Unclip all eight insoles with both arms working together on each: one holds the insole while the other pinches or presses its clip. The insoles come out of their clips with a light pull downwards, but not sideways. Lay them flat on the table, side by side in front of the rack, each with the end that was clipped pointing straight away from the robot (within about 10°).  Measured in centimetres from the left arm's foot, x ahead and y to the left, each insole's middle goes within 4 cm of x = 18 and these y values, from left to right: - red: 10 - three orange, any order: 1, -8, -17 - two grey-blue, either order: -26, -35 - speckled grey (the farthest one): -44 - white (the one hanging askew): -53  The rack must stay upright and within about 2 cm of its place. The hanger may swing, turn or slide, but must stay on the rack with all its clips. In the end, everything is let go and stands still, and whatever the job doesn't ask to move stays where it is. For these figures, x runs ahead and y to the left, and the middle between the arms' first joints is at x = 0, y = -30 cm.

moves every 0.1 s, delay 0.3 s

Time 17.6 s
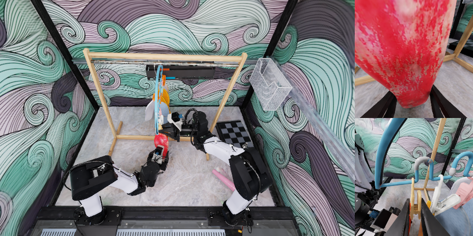C549 R475645361400500504504494600017 L478689359524520595596512473057

L498499499
L499498499
L499497499
R501501498 L499497500
R501501498 L499497500
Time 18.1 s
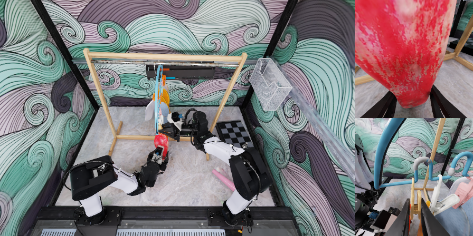C549 R475645361400500505505494600017 L478690358524521595595513473057

R500501498 L499497499
R500501498 L500505500
R500501498 L500513500500500500500
R501501498 L495514491496499501500
R501501498 L490513481492499501500
R500501498 L481504472487498501500
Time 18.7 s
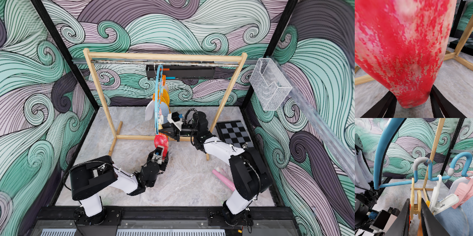C549 R475645361400500505505493600017 L478690358524520595595513473057

R500501498 L474497467484497501500
R500500498 L474499473485496502500
R501501498 L464512477482495506500
R500501498 L456525479479495510500
R500501498 L456525479479496510500
